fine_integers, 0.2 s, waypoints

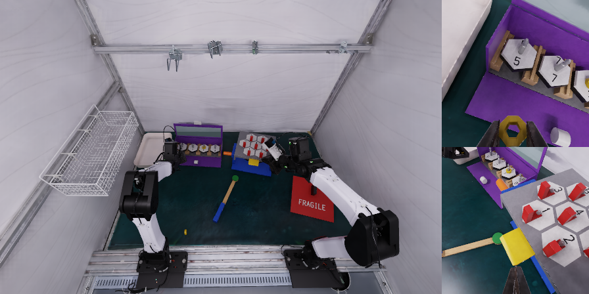R 361 -141 228, 55 60 -58, 74 -68 0, 0. L 497 295 93, 75 2 -66, 24 -94 24, 22. Camera -133 64 887, 66 -1 -75, -2 -100 0
36081,-14075,22836,-22967,-10088,-11774,39,49670,29476,9305,27118,4808,12382,2206

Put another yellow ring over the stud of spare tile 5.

36034,-14055,22758,-23025,-10073,-11655,16,54165,30244,12240,26501,926,17173,1695
